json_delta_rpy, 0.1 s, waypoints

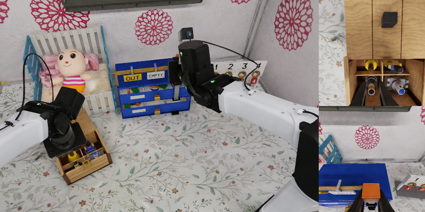R 458 -167 266, 94 -1 -34, -2 -100 -1, 22. L 319 200 99, 32 13 -94, 35 -94 -1, 21. Camera -119 2 745, 65 -12 -76, -18 -98 0

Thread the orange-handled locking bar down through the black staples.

{"right": {"position": {"x": 4.7, "y": 2.7, "z": -44.5}, "rotation": {"roll": -0.4, "pitch": 0.0, "yaw": -0.1}, "grip": 0.11}, "left": {"position": {"x": 0.1, "y": 0.5, "z": 0.4}, "rotation": {"roll": 0.3, "pitch": 0.5, "yaw": -0.2}}}
